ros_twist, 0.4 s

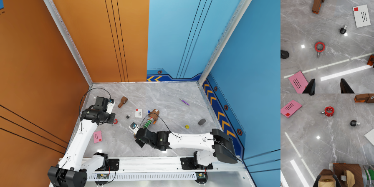R 152 89 130, 44 57 -70, 79 -62 0, 18. L 247 256 192, 41 -11 -91, -27 -96 0, 38. Camera -113 53 892, 63 0 -78, -1 -100 -2

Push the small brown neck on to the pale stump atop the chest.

right_twist: {linear: {x: 0.029, y: -0.027, z: -0.002}, angular: {x: 0.00, y: 0.00, z: 0.00}}
right_gripper: {position: 0.000}
left_twist: {linear: {x: 0.001, y: 0.001, z: -0.002}, angular: {x: 0.00, y: 0.01, z: 0.01}}
left_gripper: {position: 0.039}
